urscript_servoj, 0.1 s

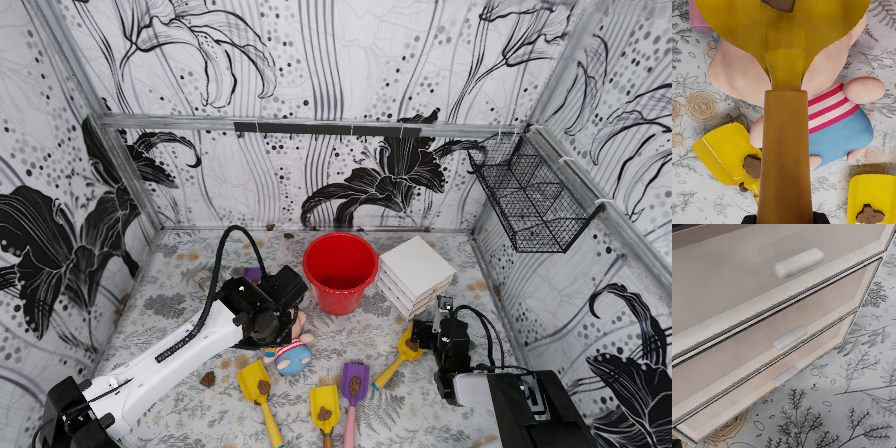R joints 2 88 17 43 9 3, 357 -318 70, 87 -12 -48, -12 -99 4, 93. L joints -41 92 86 -73 -7 -45, 261 100 189, 24 0 -97, 5 -100 1, 24. Camera -59 -12 893, 68 -4 -73, -3 -100 3
servoj([0.0413, 1.5405, 0.3039, 0.7443, 0.1558, 0.0473]) # right
rq_move(0) # right
servoj([-0.7239, 1.6138, 1.5057, -1.2682, -0.1227, -0.7869]) # left
rq_move(189) # left

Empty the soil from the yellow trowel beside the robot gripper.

servoj([-0.7732, 1.8003, 1.8692, -1.4709, -0.1257, -0.8797]) # left
rq_move(255) # left
